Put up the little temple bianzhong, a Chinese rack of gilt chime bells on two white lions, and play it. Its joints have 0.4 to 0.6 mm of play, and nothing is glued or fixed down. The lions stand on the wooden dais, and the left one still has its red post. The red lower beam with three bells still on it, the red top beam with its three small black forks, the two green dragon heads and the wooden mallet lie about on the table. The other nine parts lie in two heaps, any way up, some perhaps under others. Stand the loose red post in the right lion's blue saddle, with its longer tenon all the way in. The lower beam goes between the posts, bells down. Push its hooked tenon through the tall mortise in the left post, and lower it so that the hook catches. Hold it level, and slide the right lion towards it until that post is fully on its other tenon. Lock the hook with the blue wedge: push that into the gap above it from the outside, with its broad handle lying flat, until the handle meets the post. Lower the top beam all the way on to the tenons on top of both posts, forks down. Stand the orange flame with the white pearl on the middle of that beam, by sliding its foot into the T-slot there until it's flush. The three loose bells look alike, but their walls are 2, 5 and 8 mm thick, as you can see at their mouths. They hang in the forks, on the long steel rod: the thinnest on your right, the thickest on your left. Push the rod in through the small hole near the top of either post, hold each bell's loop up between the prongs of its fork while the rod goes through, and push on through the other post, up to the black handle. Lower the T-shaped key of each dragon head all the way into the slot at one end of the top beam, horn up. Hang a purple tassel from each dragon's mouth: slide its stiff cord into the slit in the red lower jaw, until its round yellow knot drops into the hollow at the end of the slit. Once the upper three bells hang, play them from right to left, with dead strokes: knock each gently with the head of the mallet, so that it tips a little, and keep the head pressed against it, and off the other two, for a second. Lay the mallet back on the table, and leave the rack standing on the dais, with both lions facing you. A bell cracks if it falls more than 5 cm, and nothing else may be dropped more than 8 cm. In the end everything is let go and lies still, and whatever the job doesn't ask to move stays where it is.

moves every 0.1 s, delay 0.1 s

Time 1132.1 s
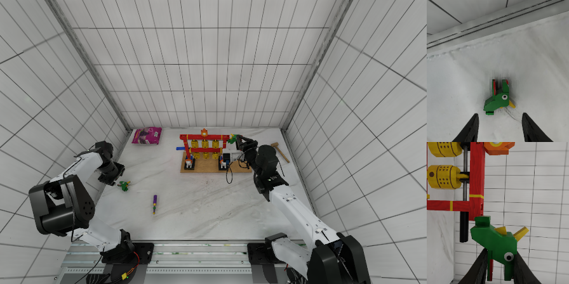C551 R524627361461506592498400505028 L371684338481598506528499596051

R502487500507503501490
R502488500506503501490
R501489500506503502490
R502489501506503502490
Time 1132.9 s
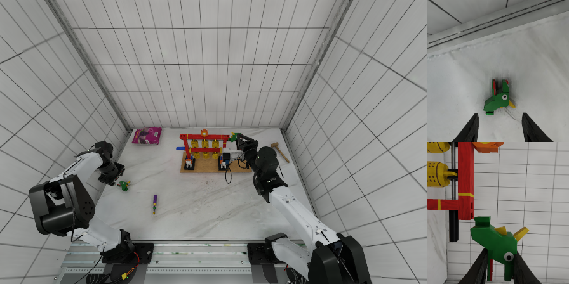C551 R525624361464499593499400499028 L371684338481598506528499596051

hold
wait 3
R500500506
R501499513
R501498518500500500490
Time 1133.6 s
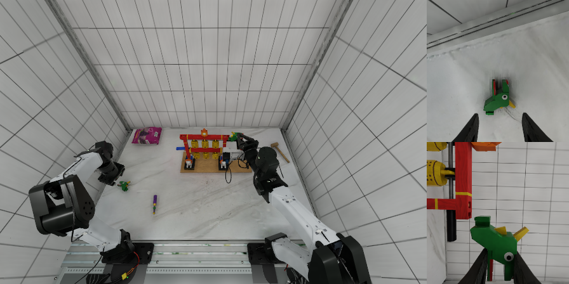C551 R525624361464500593499400499028 L371684338481598506528499596051

R500495522
R502491522
R503488521503500501490
R502490516503500501490
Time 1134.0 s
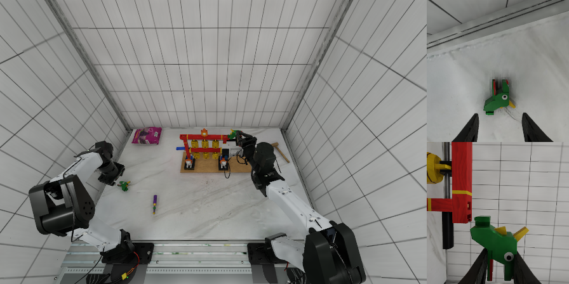C551 R525624367464501593499400500028 L371684338481598506528499596051

R502493514
R502496513
R502497511
R503499508
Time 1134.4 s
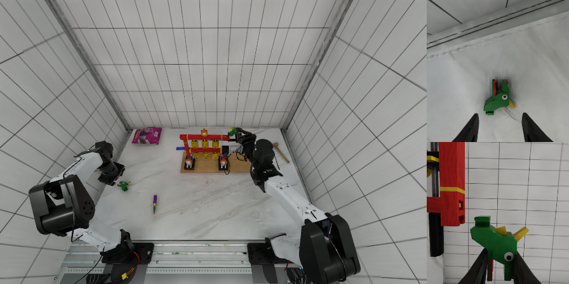C551 R525625370465500594499400500028 L371684338481598506528499596051

R502500506
R502500505
R502505505
R502509504
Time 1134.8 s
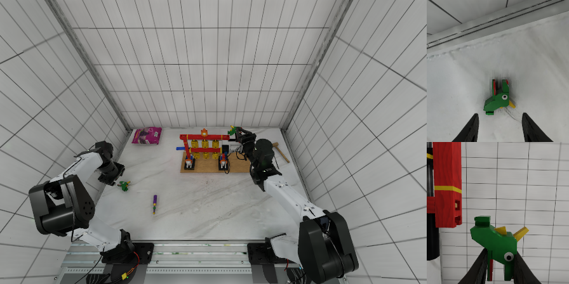C551 R525624371464498593500400498028 L371684338481598506528499596051

R502510504
R503511503
R503509504
R503508503
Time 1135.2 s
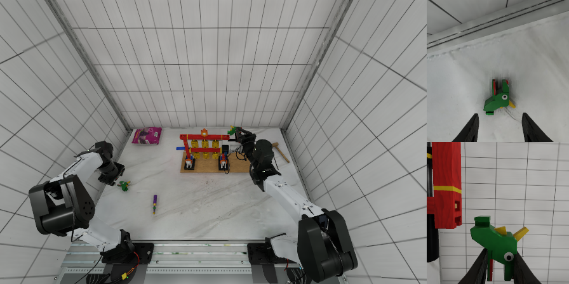C551 R524624371464497593500400497028 L371684338481598506528499596051

R503508503
R503509503
R502508503
R501506502
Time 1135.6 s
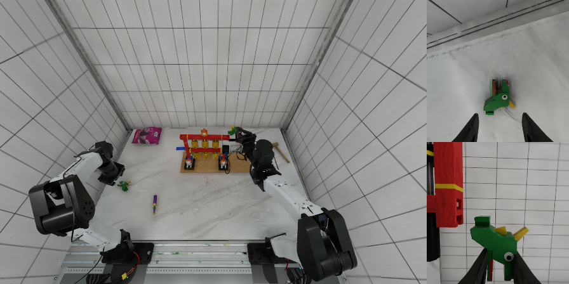C551 R525626372464498593500400498028 L371684338481598506528499596051

R500502501
hold
hold
R500501500
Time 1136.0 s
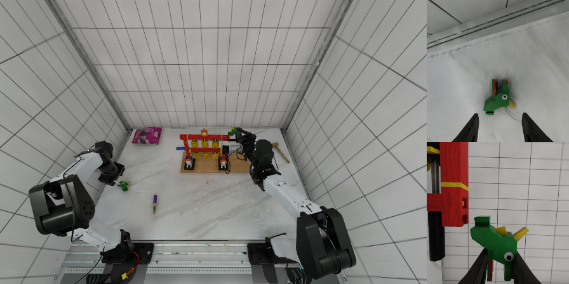C551 R525626372464498593499400498028 L371684338481598506528499596051

R500503500
R500504500
R500505500
R500505500
R500504500
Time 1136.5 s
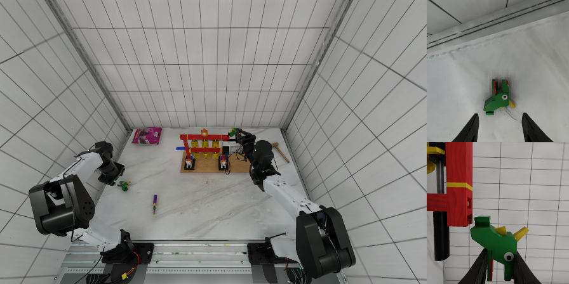C551 R525628372464499593499400499028 L371684338481598506528499596051

R500503500
hold
R500501501
R500501501
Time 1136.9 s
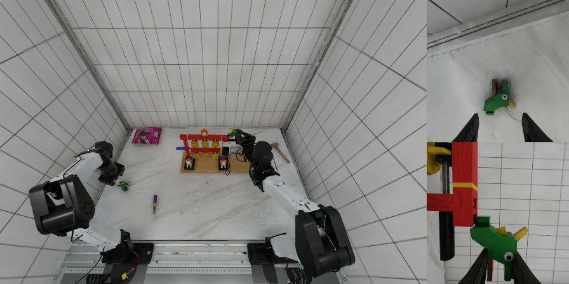C551 R525629372464499593499400498028 L371684338481598506528499596051

R500502500
R500503500
R500503500
R500502500
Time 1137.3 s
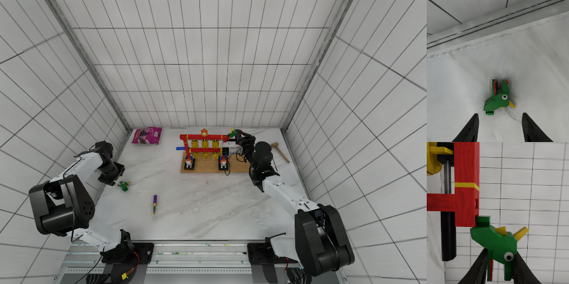C551 R525629372464499593499400498028 L371684338481598506528499596051

R500502500
hold
R500503500
R500503501
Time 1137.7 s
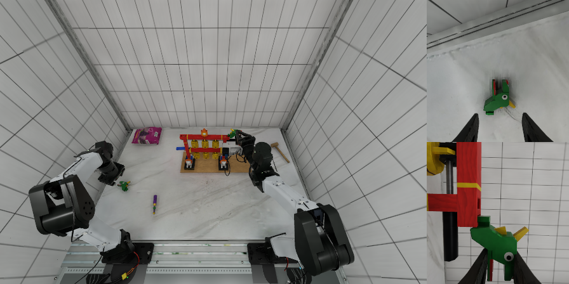C551 R525630372464498593499400498028 L371684338481598506528499596051

R500503500
R500503500
hold
hold
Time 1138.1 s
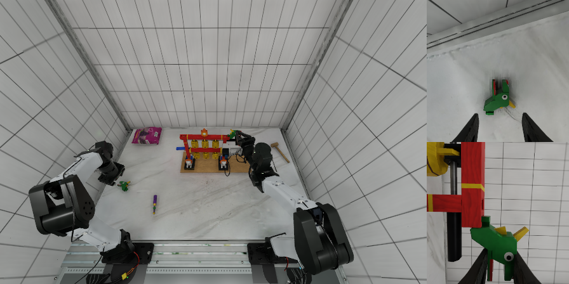C551 R525631371464499593499400498028 L371684338481598506528499596051

hold
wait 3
R499502500501500501490
R499503500
R499504499
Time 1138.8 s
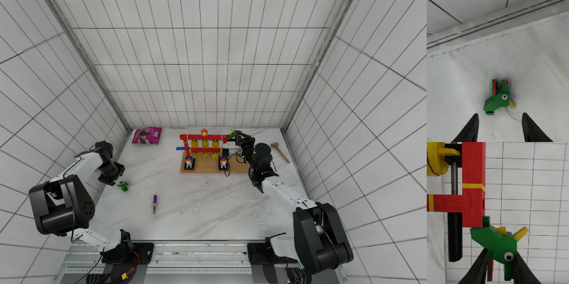C551 R525632372464498593500400498028 L371684338481598506528499596051

R499503499
R499501499
R499502500
R499503500
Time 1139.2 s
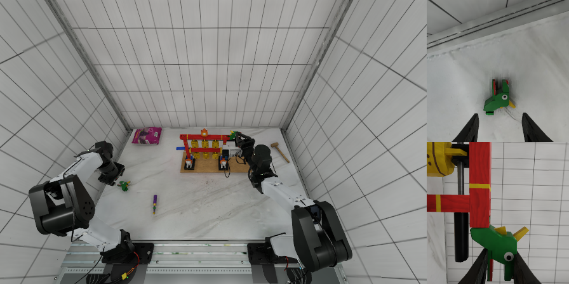C551 R525633371464497593500400497028 L371684338481598506528499596051

R499504500499501499490
R499504500
R499504500
R501504500
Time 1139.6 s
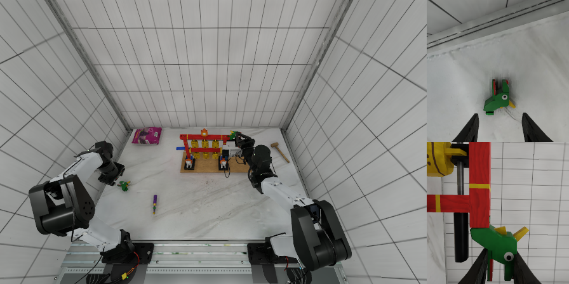C551 R525633371464497593500400496028 L371684338481598506528499596051

R501504500
R501504500
R501504500
R501504500
R501504500
R501504500
R501504500
R500504500
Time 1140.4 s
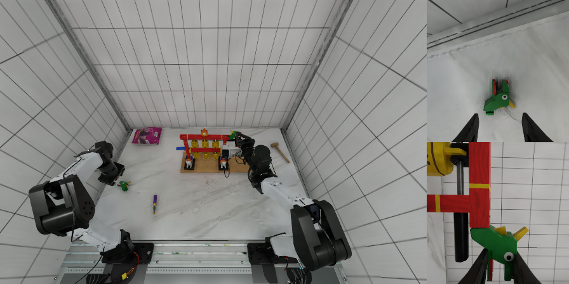C551 R525633371465497593500400496028 L371684338481598506528499596051

R500504500
R500504500
R501502500500500500490
R502501501501500500490
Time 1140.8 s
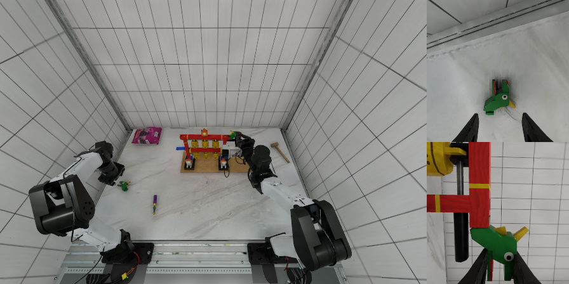C551 R525633371465496594500400496028 L371684338481598506528499596051

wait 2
R500501500501499500515
R500501500501499500515
R500500500501499500512
R499495501
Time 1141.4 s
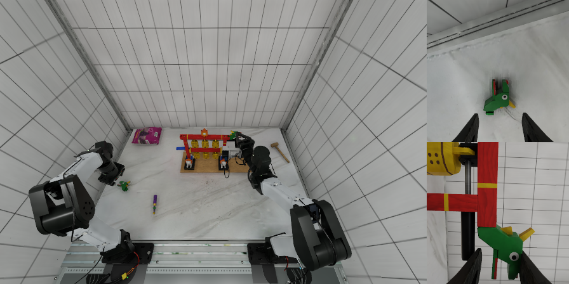C551 R525634371465498594499400497041 L371684338481598506528499596051

R499493501
R500493501
R500494501
R499494500
